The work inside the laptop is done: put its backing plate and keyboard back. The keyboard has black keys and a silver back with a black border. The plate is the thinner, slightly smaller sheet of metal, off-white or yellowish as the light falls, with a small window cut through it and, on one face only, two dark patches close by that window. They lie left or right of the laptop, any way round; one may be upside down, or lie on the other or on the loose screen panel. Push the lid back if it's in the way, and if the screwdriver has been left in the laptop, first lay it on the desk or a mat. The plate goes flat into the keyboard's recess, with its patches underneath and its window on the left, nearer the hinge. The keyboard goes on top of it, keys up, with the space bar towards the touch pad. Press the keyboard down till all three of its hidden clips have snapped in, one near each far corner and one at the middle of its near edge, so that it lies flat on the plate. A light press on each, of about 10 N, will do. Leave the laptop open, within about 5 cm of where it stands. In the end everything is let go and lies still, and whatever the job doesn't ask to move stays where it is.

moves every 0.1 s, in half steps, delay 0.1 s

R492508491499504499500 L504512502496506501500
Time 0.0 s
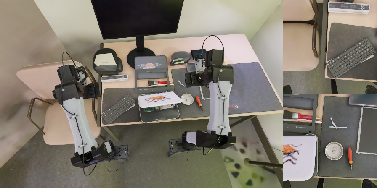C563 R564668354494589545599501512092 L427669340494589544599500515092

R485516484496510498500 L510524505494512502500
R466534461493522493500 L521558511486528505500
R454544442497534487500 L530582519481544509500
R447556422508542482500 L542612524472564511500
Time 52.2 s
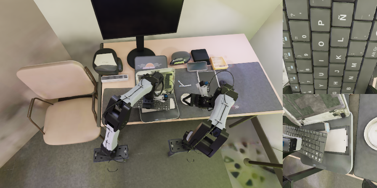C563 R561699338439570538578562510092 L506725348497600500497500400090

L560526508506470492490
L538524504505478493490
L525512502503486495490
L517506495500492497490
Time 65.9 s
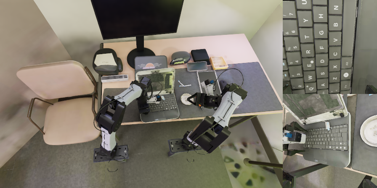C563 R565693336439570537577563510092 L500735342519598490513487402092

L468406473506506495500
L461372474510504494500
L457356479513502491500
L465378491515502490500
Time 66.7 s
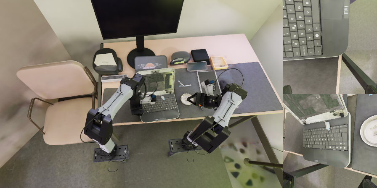C563 R565693336439570537577563510092 L491713332519597488511486402092

L498466513510502494500
L496468511510502494500
L496468511510502494500
L496468511509502495500
L496468511509502495500
L496468511510502494500
L498468513510502494500
L496468511509502495500
L495468510509502495500
L496468511510502494500
L498468513510502494500
L496468511509502495500
L495468510509502495500
L496468511510502494500
L498468513510502494500
L496468511509502495500
L496468511509500495500
L496468511510500494500
L496470511510502494500
L495470510509502495500
L495470510509500495500
L495470510509500495500
L495470510509500495500
L495470510509500495500
L495470510509500495500
L498470510509502495500
L499478508507502496500
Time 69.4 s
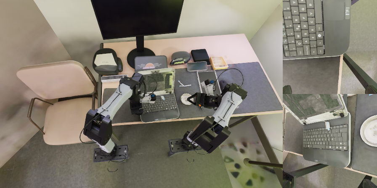C563 R565693336439570537577563510092 L490711334520597490511488401092

L500490503
hold
hold
hold
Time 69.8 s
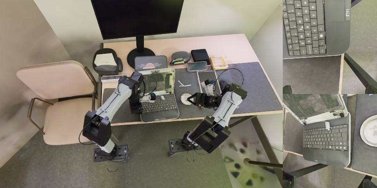C563 R565693336439570537577563510092 L490710334521597492510490401092

hold
hold
hold
hold
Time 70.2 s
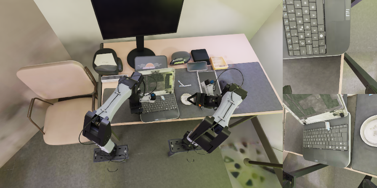C563 R565693336439570537577563510092 L490710334521597492510490401092

done
